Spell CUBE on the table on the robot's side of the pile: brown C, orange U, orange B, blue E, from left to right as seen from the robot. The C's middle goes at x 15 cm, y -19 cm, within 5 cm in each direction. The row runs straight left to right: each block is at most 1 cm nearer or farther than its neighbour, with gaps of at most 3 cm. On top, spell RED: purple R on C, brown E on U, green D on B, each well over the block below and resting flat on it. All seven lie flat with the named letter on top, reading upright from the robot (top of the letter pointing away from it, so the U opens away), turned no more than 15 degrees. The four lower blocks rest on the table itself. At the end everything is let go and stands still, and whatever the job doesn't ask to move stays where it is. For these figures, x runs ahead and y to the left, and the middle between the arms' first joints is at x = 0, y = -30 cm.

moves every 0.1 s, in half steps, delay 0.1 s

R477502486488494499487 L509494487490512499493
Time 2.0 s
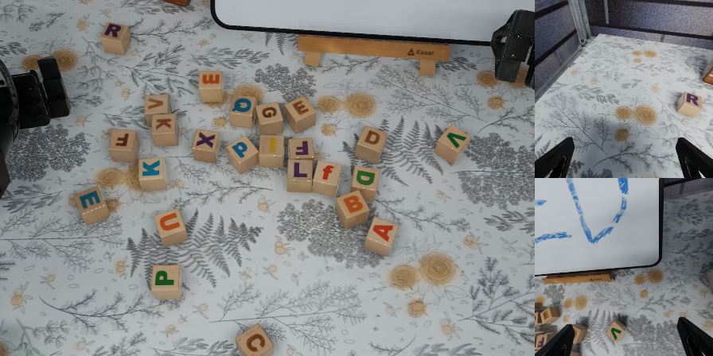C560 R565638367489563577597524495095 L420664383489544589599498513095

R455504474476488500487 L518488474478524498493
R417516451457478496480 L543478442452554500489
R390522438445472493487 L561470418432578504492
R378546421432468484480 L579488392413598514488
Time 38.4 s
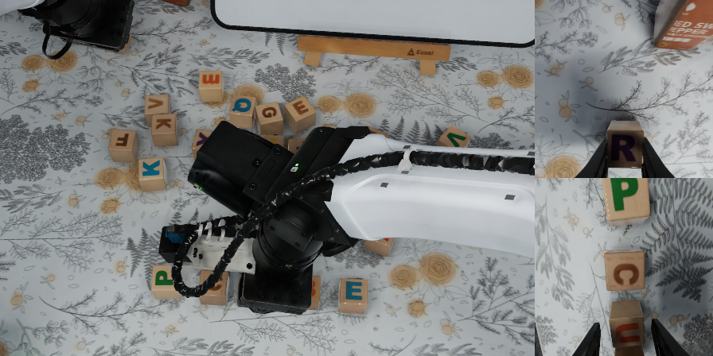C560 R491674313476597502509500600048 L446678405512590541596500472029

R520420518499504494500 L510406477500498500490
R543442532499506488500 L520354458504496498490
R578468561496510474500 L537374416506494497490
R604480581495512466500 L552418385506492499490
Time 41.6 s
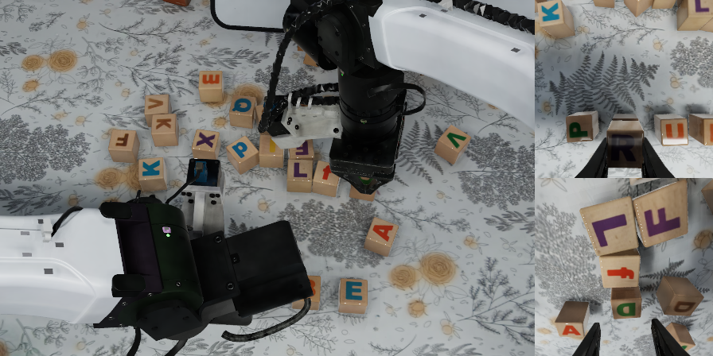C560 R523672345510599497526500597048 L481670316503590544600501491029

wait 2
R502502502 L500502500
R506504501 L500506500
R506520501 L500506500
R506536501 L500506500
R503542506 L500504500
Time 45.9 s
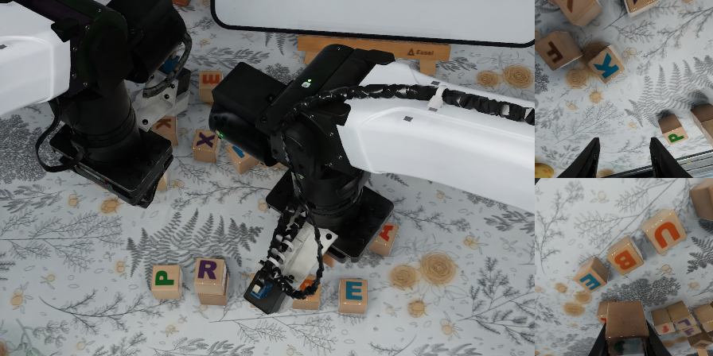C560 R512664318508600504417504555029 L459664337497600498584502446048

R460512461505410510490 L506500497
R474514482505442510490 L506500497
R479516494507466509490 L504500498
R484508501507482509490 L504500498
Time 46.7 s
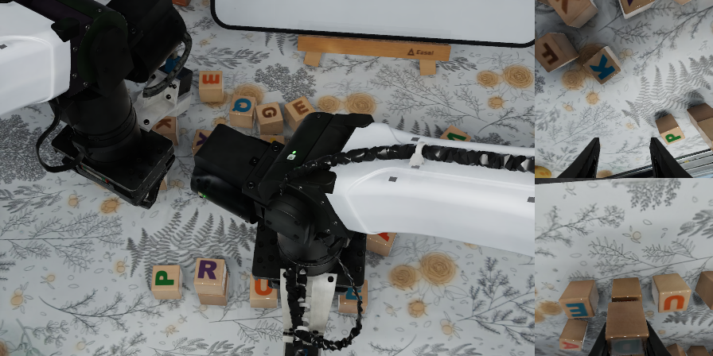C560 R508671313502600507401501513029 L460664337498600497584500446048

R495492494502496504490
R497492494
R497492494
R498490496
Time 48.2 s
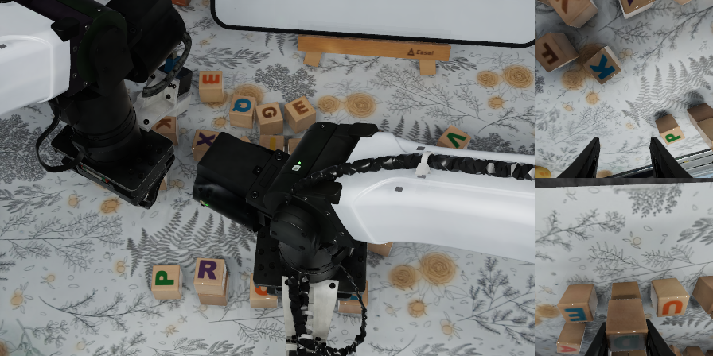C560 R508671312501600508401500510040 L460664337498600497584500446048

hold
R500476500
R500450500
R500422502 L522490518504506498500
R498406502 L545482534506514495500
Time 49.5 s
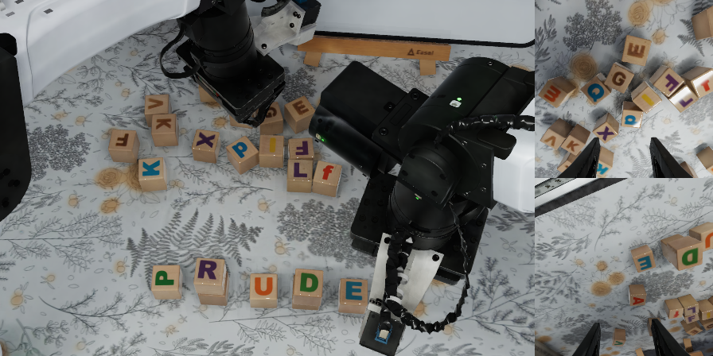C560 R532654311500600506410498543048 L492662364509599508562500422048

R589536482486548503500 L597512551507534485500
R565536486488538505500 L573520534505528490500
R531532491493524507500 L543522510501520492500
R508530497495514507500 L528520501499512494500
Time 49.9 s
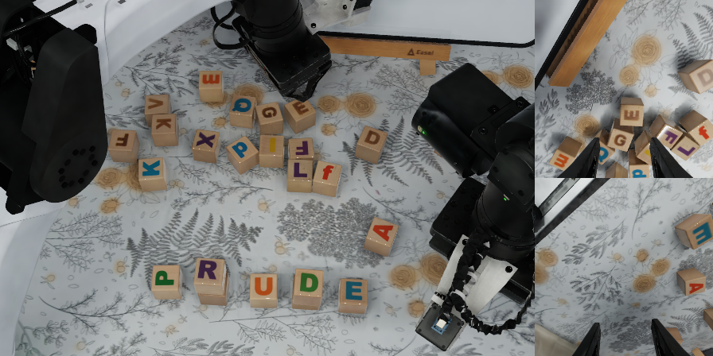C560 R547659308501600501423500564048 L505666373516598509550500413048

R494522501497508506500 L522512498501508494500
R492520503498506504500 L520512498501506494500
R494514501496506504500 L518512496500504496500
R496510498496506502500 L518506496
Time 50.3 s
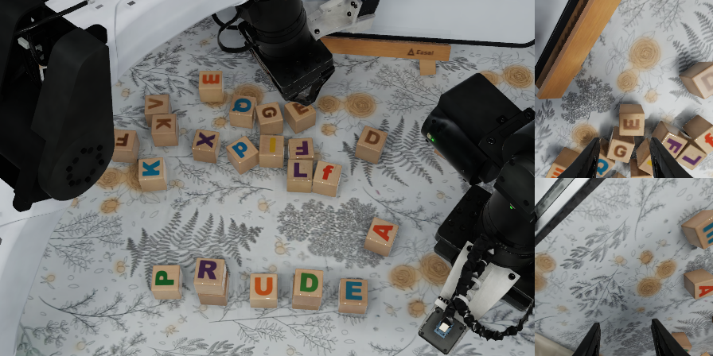C560 R548662308500600501424499565048 L506668374516598509547500412048

R496506498496506502500 L518502496
R498506498494506503500 L518502496
R498506498494506503500 L518502496
R498506496494506503500 L518502496
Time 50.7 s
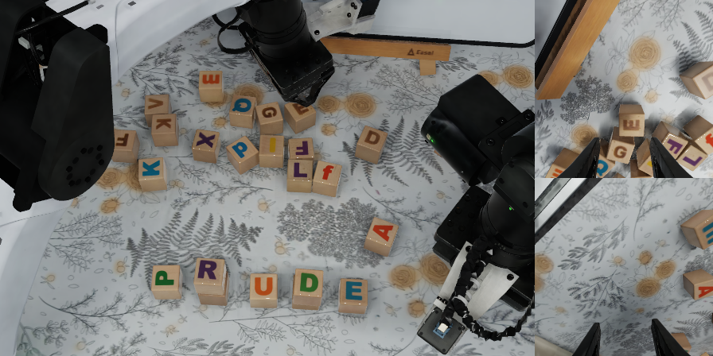C560 R548663308499600501424499565048 L506669374517598509547500412048

R498506496496504500500 L516502497
R500506498 L512500499
R500506498 L506498501
L502496502
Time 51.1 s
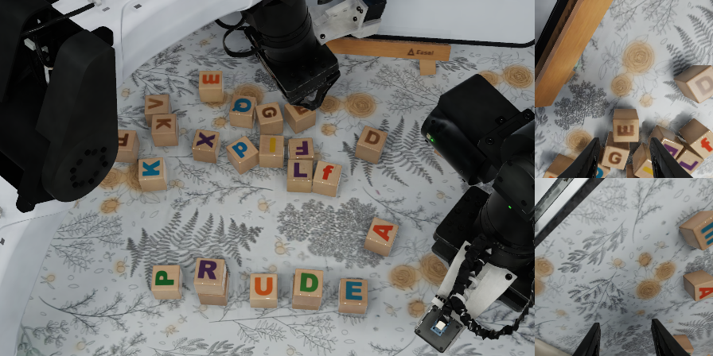C560 R547663308499600500425499566048 L508669373518598508546499411048

L500496504
L500496502
L500496502
hold
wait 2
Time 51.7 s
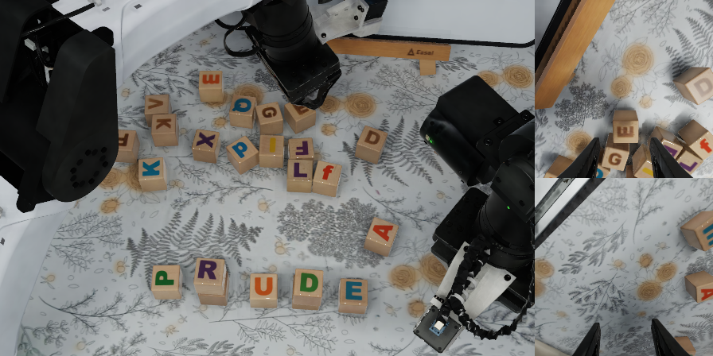C560 R547663308499600499426499567048 L509669373518598508546499411048

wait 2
L500514500
L504530500500496500500
L504534500
L500536496
L500526496
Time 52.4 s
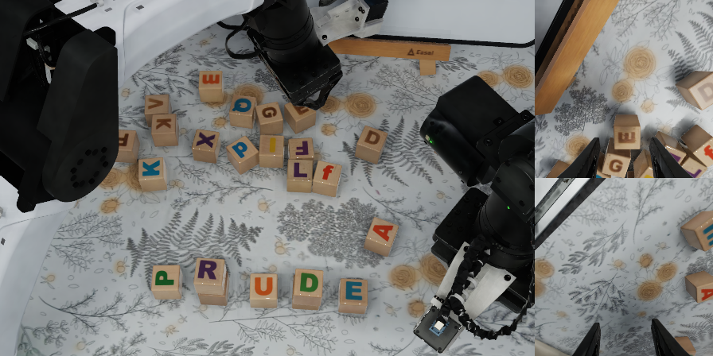C560 R547663308499600499426499567048 L509671374519598510546499411048

L498520496
L497516494
L497516492
L495518492
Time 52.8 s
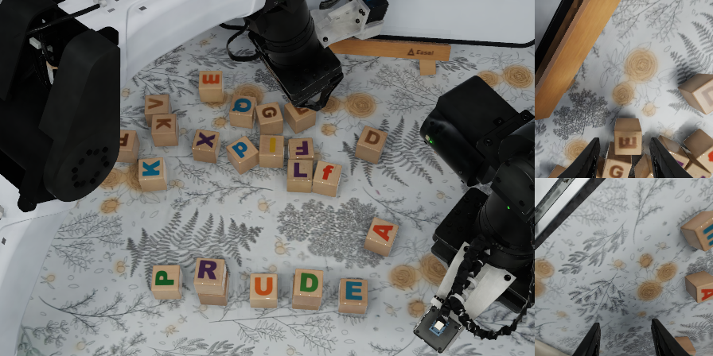C560 R547663308499600499426499567048 L510672374520597510546500411048

L495516492
L495514492
L497510494
L498506498
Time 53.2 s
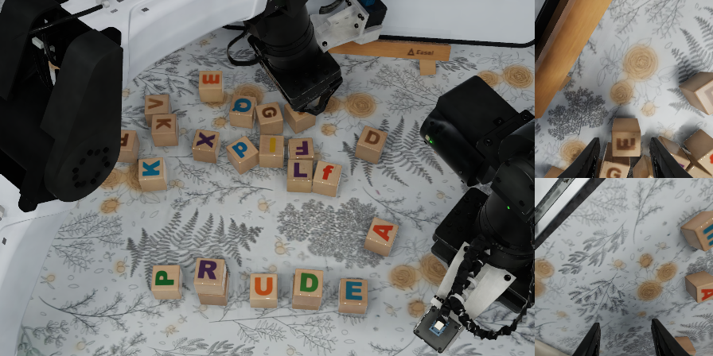C560 R547663308499600499426499567048 L509673373519598509547499412048

hold
hold
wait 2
L498512502
L498524502
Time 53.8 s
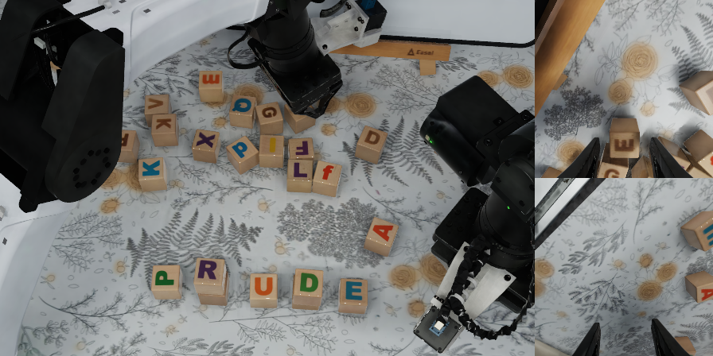C560 R547663308499600499426499567048 L509674373519598509547499412048

L498532502
L498534502
L500524504
L503516506
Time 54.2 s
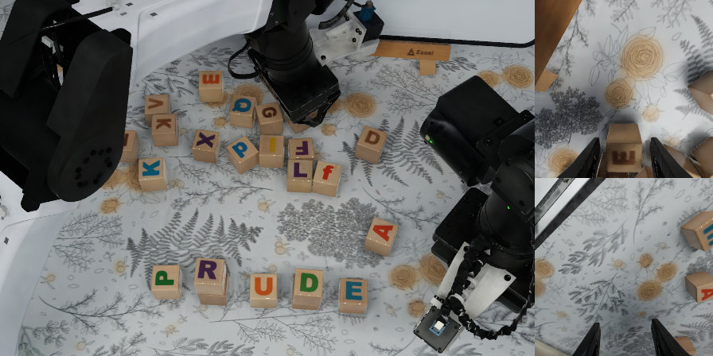C560 R547663308499600499426499567048 L509679373518598508547499412048

L503506506
L503502506
hold
hold
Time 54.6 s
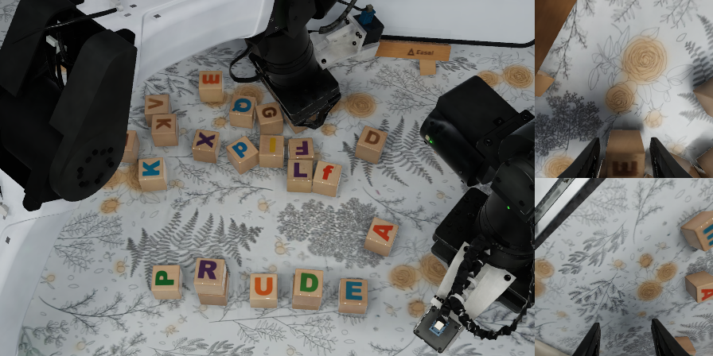C560 R547663308499600499426499567048 L509680373518598509547499412048

hold
L498500500500498500470
L498498500500498500470
L498500500500498500483
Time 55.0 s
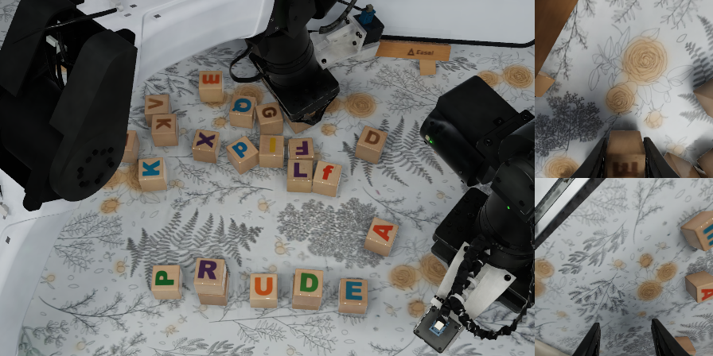C560 R547663308499600499426499567048 L509680373519598509548499412032

L498500500500500500489
L498474500500500500489
L498448500500500500489
L498404500
L502366502
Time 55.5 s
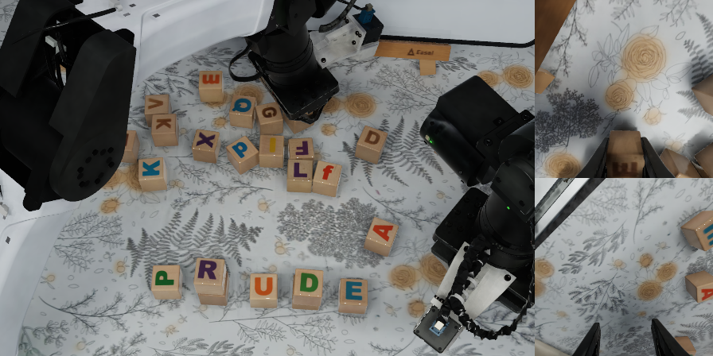C560 R547663308499600499426499567048 L509678373518598508548499412029

L496380480502504500490
L484420453498510502490
L465456399493522507490
L464448367496534504490
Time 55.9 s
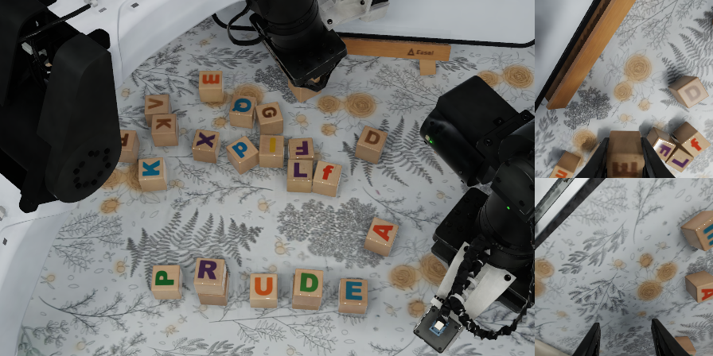C560 R547663308499600499426499567048 L509666372518598509547499412029

L472428346504546496490
L484416347511552487490
L486426347511554483490
L484442347509554485490
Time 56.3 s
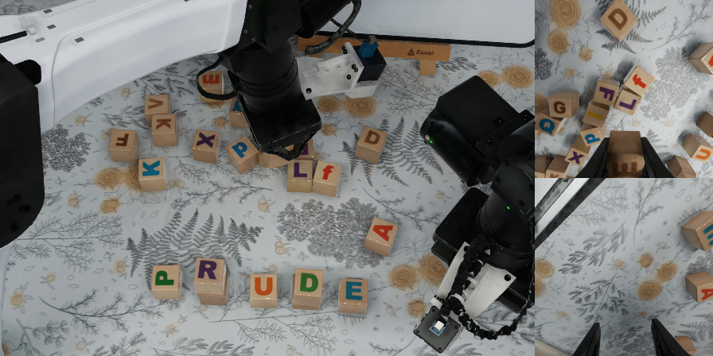C560 R547663308499600499426499567048 L501662346514599501529497404029

L485466357505550486490
L486482363505548488490
L490496390503540488490
L494506414503532488490
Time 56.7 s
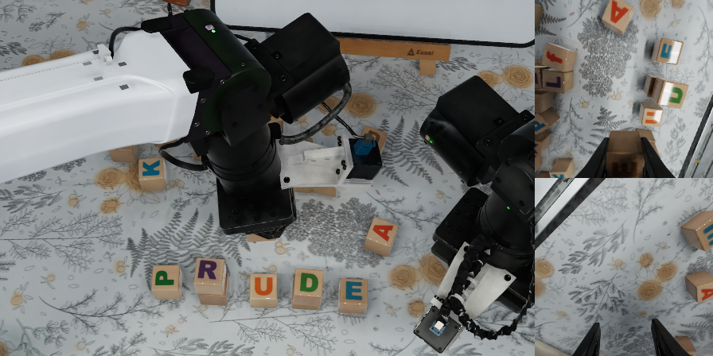C560 R547663308499600499426499567048 L496660322515599498504497400030

L504506453503520486490
L508506481503512486490
L516512497505508486490
L516522499505506486490
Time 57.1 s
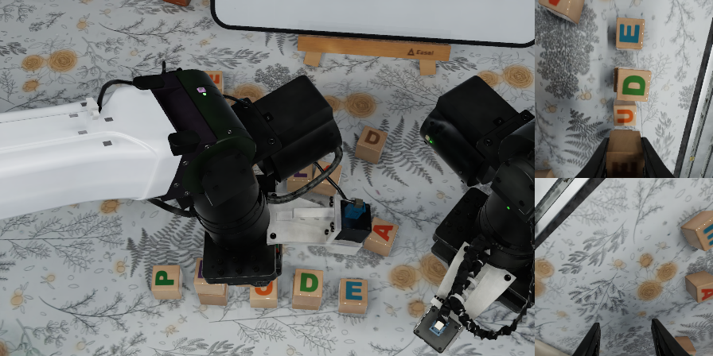C560 R547663308499600499426499567048 L494665314515599497496497400030

L514524499503506488490
L516518499503506490490
L518506500503506490490
L516502501501506490490
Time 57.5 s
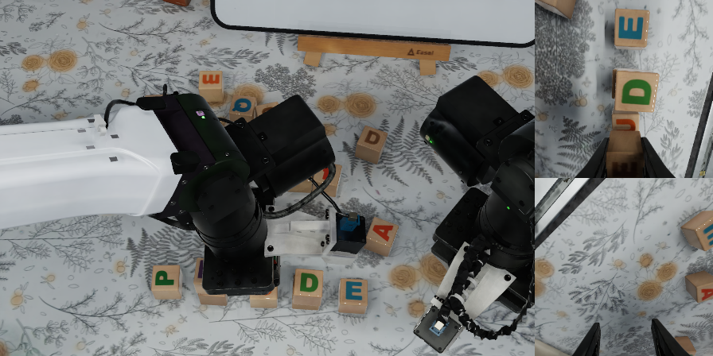C560 R547663308499600499426499567048 L494671314517598498495498400030

L512498497501506494490
L510496495499506494490
L508494495500506496490
L508494495500506496490
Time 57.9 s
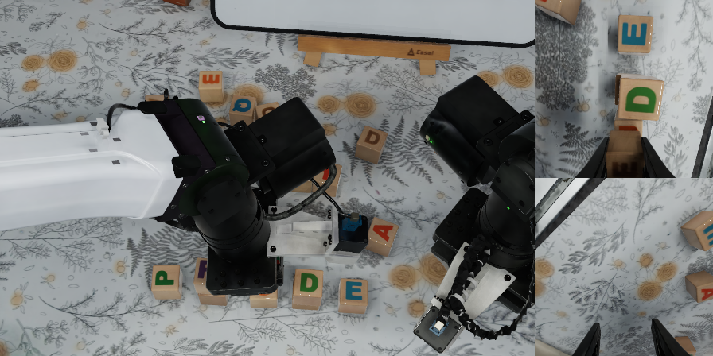C560 R547663308499600499426499567048 L495671315519598499495500400030

L505494493500506496490
L505494493498504496490
L503494494
L502494496
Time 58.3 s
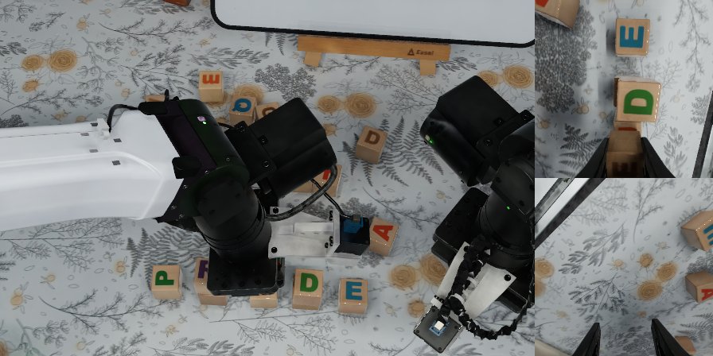C560 R547663308499600499426499567048 L496671314520598498494499400030

L502494498
L500496500
L500496500
L500496502
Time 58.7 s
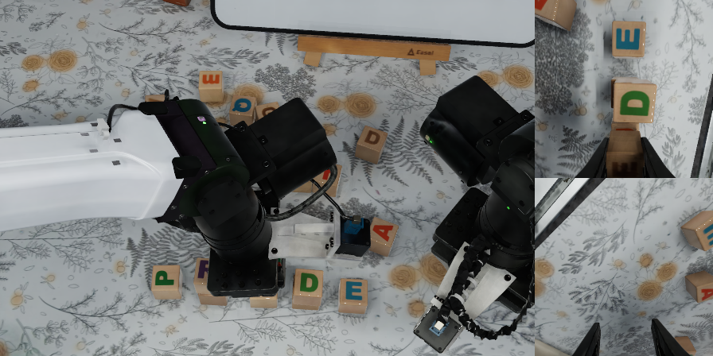C560 R547663308499600499426499567048 L496671314520598497493498400030

L500496502
L500496502
L500496502
L500496502
L500496502
L500496502
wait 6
L506504499
L510508499
L508508499502500500519
L508510499502500500519
L506508499502500500514
L504508502
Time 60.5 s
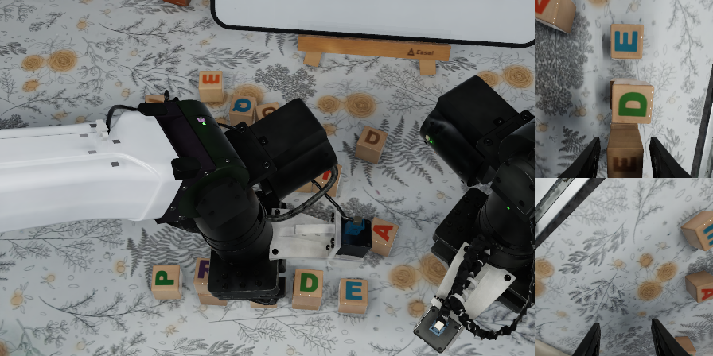C560 R547663308499600499426499567048 L496671313521598497492499400047

L502482502
L502456502
L502436502
L500426500
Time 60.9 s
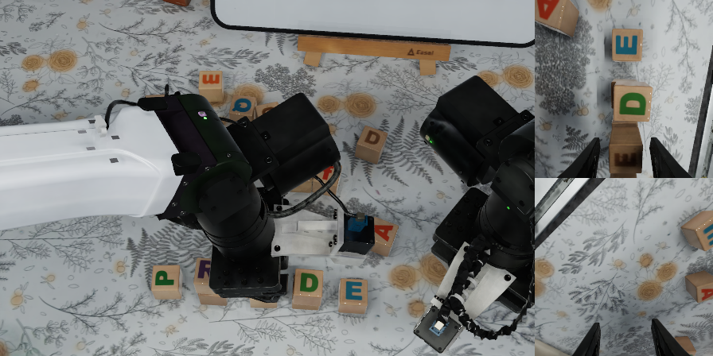C560 R547663308499600499426499567048 L497668314521598497492499400047

L479434512
L460444526499500506500
L440450546497500508500
L429450563497500506500
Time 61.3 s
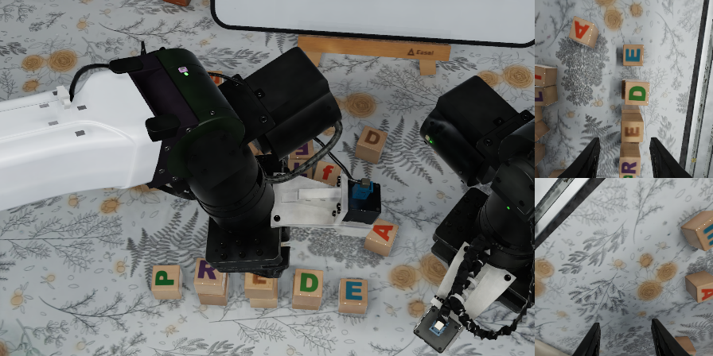C560 R547663308499600499426499567048 L496657317523597499493501400047

L437460554496504504500
L447474537496508504500
L469496511496510502500
L484512497496510502500
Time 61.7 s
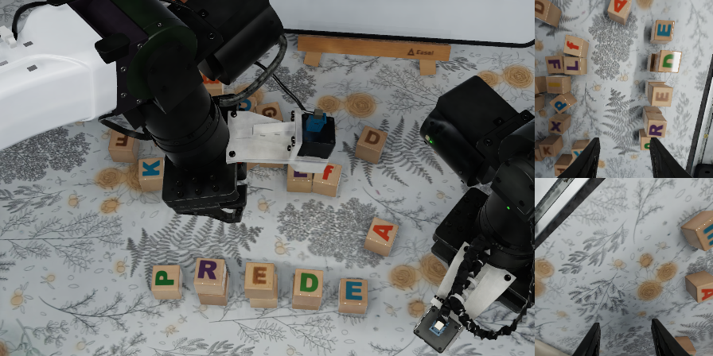C560 R547663308499600499426499567048 L487651328522598500497501400047

L495516492496508500500
L495520492496504500500
L497518494
L500512496
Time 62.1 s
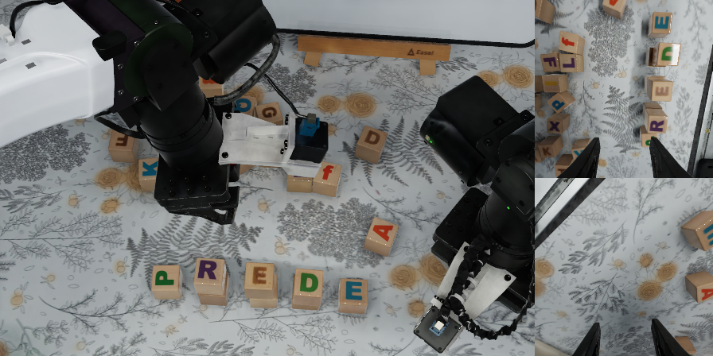C560 R547663308499600499426499567048 L486652327521598498494500400047

L500508496
L500508496
L498508496
L498508496
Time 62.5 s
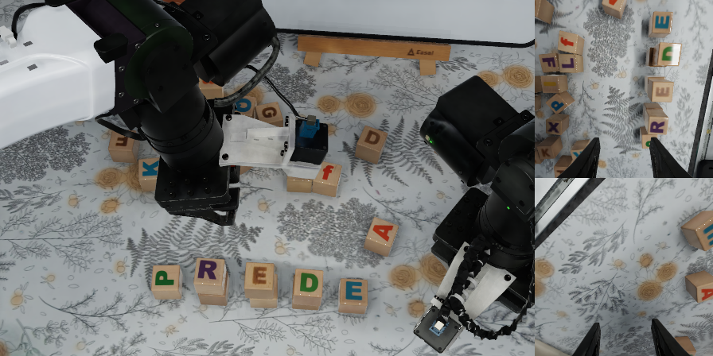C560 R547663308499600499426499567048 L486652327521598498493500400047

L498506496
hold
hold
hold
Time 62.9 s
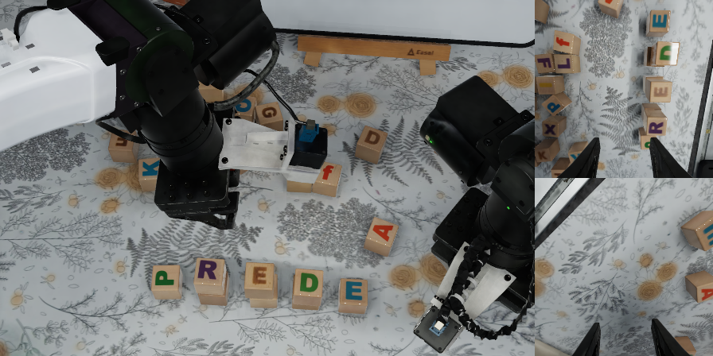C560 R547663308499600499426499567048 L486653327521598497493499400047

hold
hold
hold
hold
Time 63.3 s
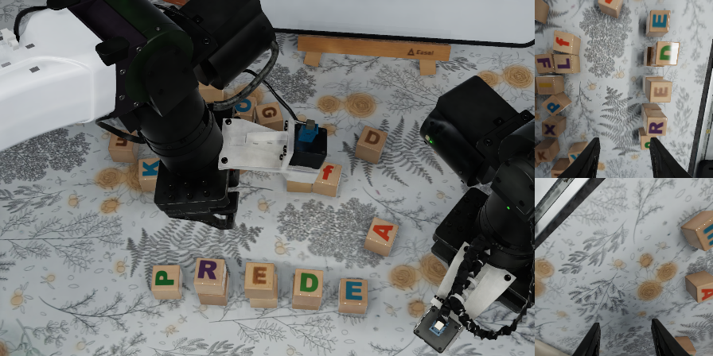C560 R547663308499600499426499567048 L486653327521598497493499400047

hold
hold
hold
hold
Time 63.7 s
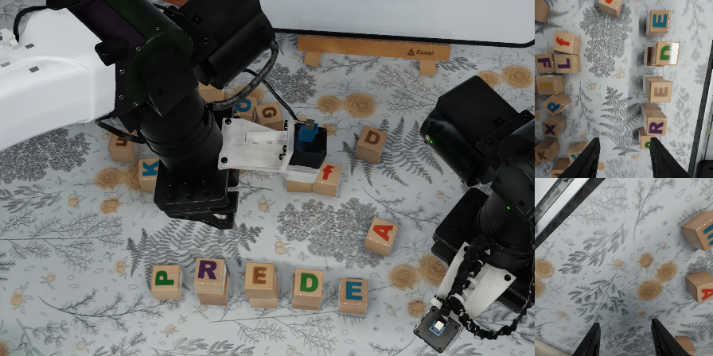C560 R547663308499600499426499567048 L486653327521598497493499400047

hold
hold
hold
hold
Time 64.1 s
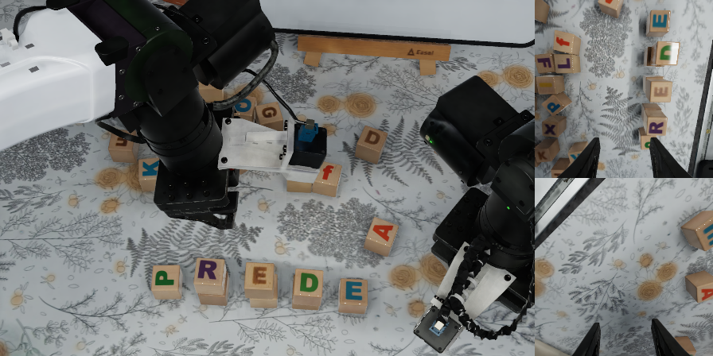C560 R547663308499600499426499567048 L486653327521598497493499400047

done
